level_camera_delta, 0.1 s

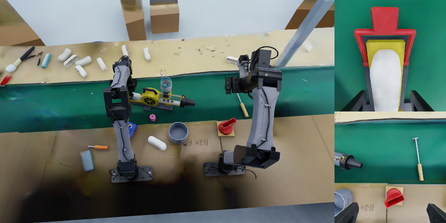R 290 671 489, -4 86 50, 100 1 5, 92. L -229 941 643, -1 100 5, 20 -5 98, 58. Camera 982, -2 88 48, 100 2 0

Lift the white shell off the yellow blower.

L502517498496500500501
